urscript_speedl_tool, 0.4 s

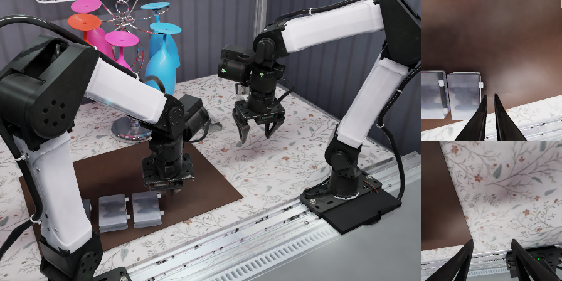R 106 522 842, -5 99 15, 95 0 32, 60. L -94 579 702, -7 95 30, 98 0 22, 10. Camera 621, 0 54 84, 100 0 0

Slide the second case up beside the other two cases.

speedl(in_tool([0.000, 0.000, 0.000, 0.00, 0.00, 0.00]), a=5) # right
rq_move(90) # right
speedl(in_tool([-0.005, -0.041, 0.016, -0.02, 0.00, 0.03]), a=5) # left
rq_move(227) # left
